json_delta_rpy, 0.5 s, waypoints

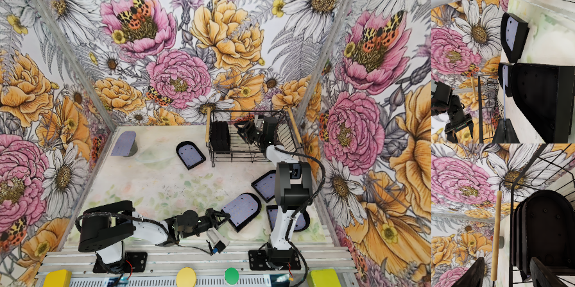R 534 -192 209, 66 71 -23, 3 -34 -94, 54. L 139 -123 105, 33 -92 -23, -14 20 -97, 2. Camera -125 -78 890, 64 0 -77, -1 -100 -1

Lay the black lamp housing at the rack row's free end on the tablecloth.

{"right": {"position": {"x": 57.0, "y": 47.6, "z": -42.3}, "rotation": {"roll": 0.3, "pitch": 0.0, "yaw": -1.4}}, "left": {"position": {"x": 18.8, "y": -16.7, "z": -53.1}, "rotation": {"roll": 0.4, "pitch": 0.2, "yaw": -0.8}, "grip": 0.00}}
